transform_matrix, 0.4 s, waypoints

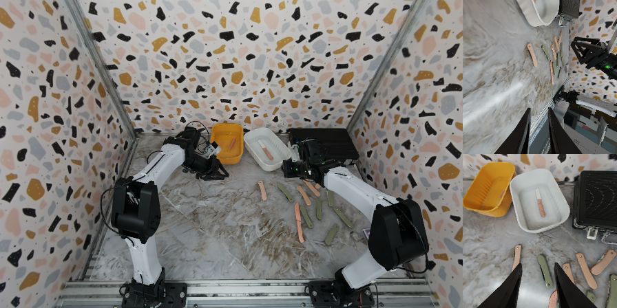R 417 -177 150, 62 19 -76, 17 -98 -10, 48. L 358 84 176, -3 -77 -63, -16 -62 77, 26. Camera -126 67 871, 65 -1 -76, -1 -100 1
right matrix: 0.764 0.168 0.623 0.417 0.065 -0.981 0.185 -0.177 0.642 -0.101 -0.760 0.150; gripper: 0.048
left matrix: 0.987 -0.157 -0.031 0.358 -0.123 -0.621 -0.774 0.084 0.102 0.768 -0.632 0.176; gripper: 0.026

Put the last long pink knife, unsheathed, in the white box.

right matrix: 0.793 0.011 0.609 0.294 -0.074 -0.991 0.114 -0.197 0.605 -0.136 -0.785 0.134; gripper: 0.049
left matrix: 0.941 0.206 -0.270 0.277 -0.101 -0.587 -0.803 0.092 -0.324 0.783 -0.531 0.185
